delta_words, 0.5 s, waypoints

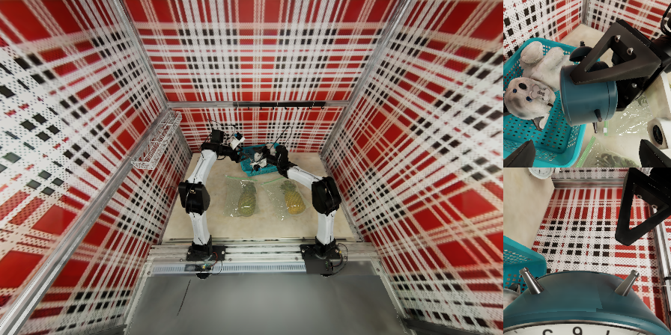R 28 636 641, -82 16 55, -13 -99 9, 88. L -46 594 609, 82 48 33, 44 -15 -89, 86. Camera 883, 0 77 64, 100 0 0

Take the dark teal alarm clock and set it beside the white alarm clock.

R right 1 down 2 tipnear 1 close 41 L right 42 down 32 away 24 ccw 1 open 1
